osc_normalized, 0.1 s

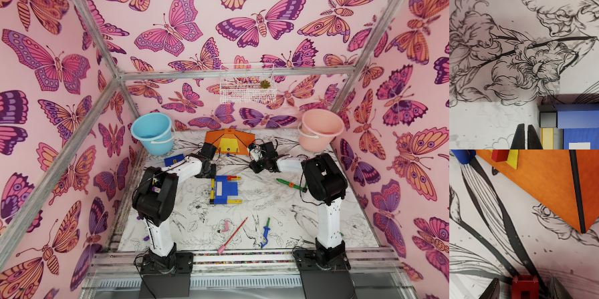R 463 -88 19, 51 35 -79, 57 -82 -1, 42. L 388 159 54, 37 -3 -93, -4 -100 1, 2. Camera -118 65 872, 63 0 -78, -2 -100 -2

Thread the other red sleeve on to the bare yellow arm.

[0.000, 0.000, 0.000, 0.000, 0.000, 0.000, 0.09, 0.000, 0.000, 0.000, 0.000, 0.000, 0.000, 0.95]
